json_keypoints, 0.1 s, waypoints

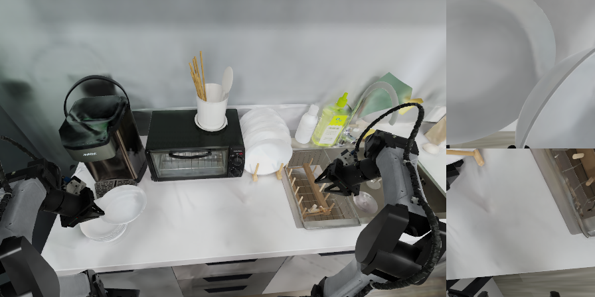R 309 -339 210, 21 46 -86, -37 -78 -51, 42. L 211 340 147, 23 -39 -89, 50 -73 45, 5. Camera -113 -20 813, 68 0 -73, 3 -100 3
{"right": {"points": [283.7, -394.7, 313.2, 320.1, -315.2, 225.5, 297.3, -363.1, 194.2]}, "left": {"points": [183.4, 387.2, 253.5, 217.8, 331.3, 152.3, 205.2, 349.6, 140.9]}}

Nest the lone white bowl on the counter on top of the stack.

{"right": {"points": [284.2, -395.3, 313.2, 320.4, -314.7, 226.2, 297.2, -363.4, 194.0]}, "left": {"points": [172.4, 474.1, 256.9, 209.5, 414.3, 159.2, 200.1, 428.6, 148.9]}}
